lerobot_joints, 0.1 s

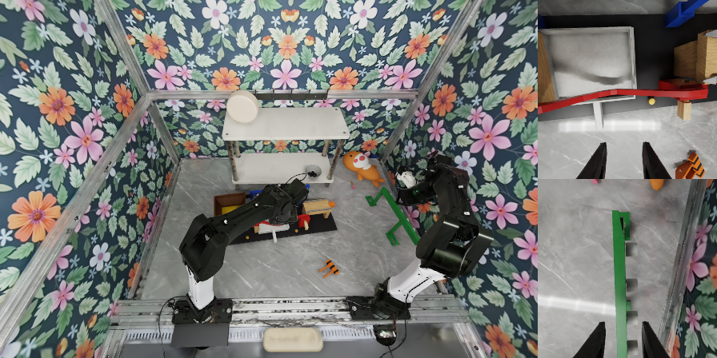R joints -28 98 89 -67 -10 -35, 341 -453 182, 28 3 -96, 15 -99 1, 32. L joints -48 105 89 -58 -7 -51, 290 17 144, 27 -11 -96, 5 -99 12, 32. Camera -125 84 908, 63 -1 -78, -2 -100 0
{"right_j1.pos": -27.5, "right_j2.pos": 97.8, "right_j3.pos": 89.3, "right_j4.pos": -66.9, "right_j5.pos": -10.2, "right_j6.pos": -34.8, "right_grip.pos": 34, "left_j1.pos": -47.8, "left_j2.pos": 104.9, "left_j3.pos": 88.7, "left_j4.pos": -57.8, "left_j5.pos": -7.0, "left_j6.pos": -50.9, "left_grip.pos": 34}

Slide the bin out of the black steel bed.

{"right_j1.pos": -27.7, "right_j2.pos": 98.6, "right_j3.pos": 89.3, "right_j4.pos": -68.7, "right_j5.pos": -10.6, "right_j6.pos": -35.0, "right_grip.pos": 34, "left_j1.pos": -48.7, "left_j2.pos": 105.9, "left_j3.pos": 79.9, "left_j4.pos": -47.7, "left_j5.pos": -12.0, "left_j6.pos": -55.3, "left_grip.pos": 35}
